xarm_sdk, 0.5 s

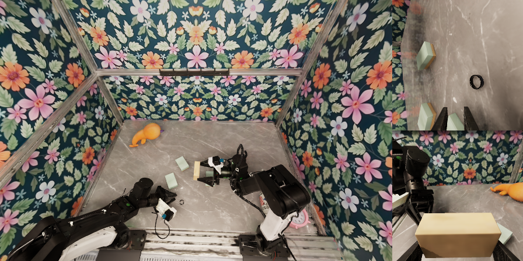R 261 -34 156, 4 100 -5, 100 -4 -2, 75. L 171 95 60, 33 -74 -59, -56 35 -75, 19. Camera -103 -46 853, 67 5 -74, 4 -100 -3
right.set_servo_cartesian([261.3, -33.5, 155.5, -156.1, -87.1, 63.9])
right.set_gripper_position(689)
left.set_servo_cartesian([171.1, 95.4, 59.8, -128.1, -17.2, -143.1])
left.set_gripper_position(177)

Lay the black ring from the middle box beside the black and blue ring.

right.set_servo_cartesian([261.5, -33.5, 155.5, -156.3, -87.1, 64.0])
right.set_gripper_position(665)
left.set_servo_cartesian([207.1, 66.3, 124.7, -106.6, -9.9, -166.2])
left.set_gripper_position(180)
